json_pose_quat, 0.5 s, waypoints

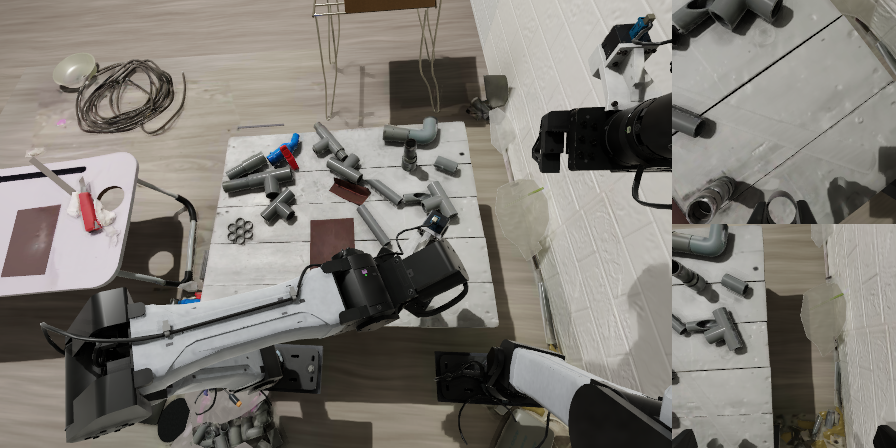R 273 -254 306, 45 1 -89, 0 -100 -1, 95. L 163 -60 114, 41 -29 -86, -56 -83 1, 17. Camera 0 0 700, 39 12 -91, 5 -99 -11
{"right": {"position": [0.273, -0.254, 0.306], "rotation": [0.005, -0.972, 0.004, -0.233], "gripper": 0.095}, "left": {"position": [0.163, -0.060, 0.114], "rotation": [0.084, 0.923, -0.280, 0.250], "gripper": 0.017}}

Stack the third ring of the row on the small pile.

{"left": {"position": [0.175, -0.002, 0.128], "rotation": [0.098, 0.890, -0.381, 0.230], "gripper": 0.014}}
